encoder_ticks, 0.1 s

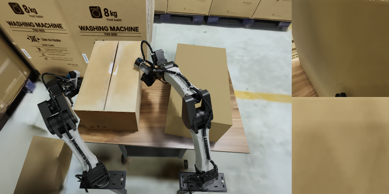R joints 23 129 115 -40 -25 -28, 498 58 147, 33 60 -73, 86 -50 -3, 0. L joints 34 125 73 31 72 19, 494 368 135, 77 -63 -12, -63 -78 4, 0. Camera -117 5 891, 55 3 -83, 3 -100 -2
2310,3513,3351,1598,1762,1732,0,2432,3473,2877,2396,2862,2262,0

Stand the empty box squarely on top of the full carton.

2311,3473,3327,1633,1736,1740,0,2429,3423,2881,2351,2858,2260,0
